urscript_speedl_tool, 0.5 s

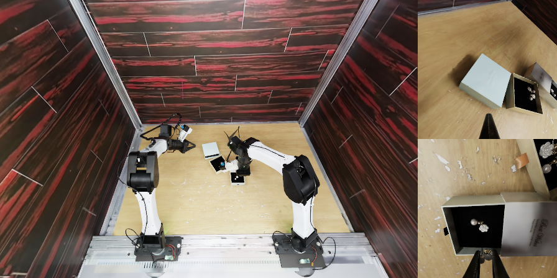R 150 832 434, 0 100 0, 4 0 100, 15. L -107 791 593, 81 51 30, 54 -43 -72, 0. Camera 892, -2 78 63, 100 3 0

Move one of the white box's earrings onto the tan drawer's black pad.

speedl(in_tool([0.076, 0.064, -0.022, -0.13, 0.19, 0.67]), a=5) # right
rq_move(217) # right
speedl(in_tool([0.000, 0.000, 0.000, 0.00, 0.00, 0.00]), a=5) # left
rq_move(255) # left
